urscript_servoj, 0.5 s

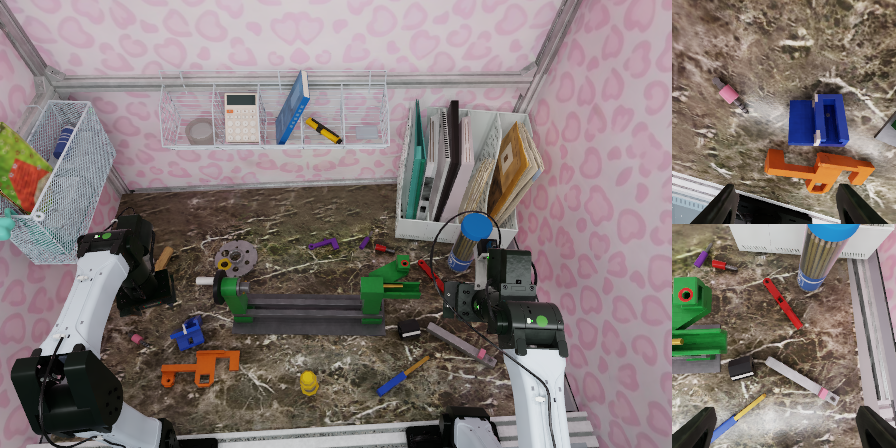R joints -6 56 73 -73 1 1, 225 -331 259, 54 -6 -84, -12 -99 0, 93. L joints 4 93 83 -81 -5 -14, 283 338 155, -3 8 -100, 29 -95 -8, 64. Camera -88 -45 979, 57 -3 -82, -5 -100 0
servoj([-0.1012, 0.9826, 1.2682, -1.2694, 0.0138, 0.0168]) # right
rq_move(0) # right
servoj([0.0697, 1.6312, 1.4567, -1.4066, -0.0790, -0.2395]) # left
rq_move(80) # left

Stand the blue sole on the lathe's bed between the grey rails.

servoj([-0.1086, 0.9907, 1.2637, -1.2544, -0.0022, 0.0025]) # right
servoj([0.1713, 1.9715, 1.6202, -1.5574, 0.0108, -0.2166]) # left
rq_move(82) # left
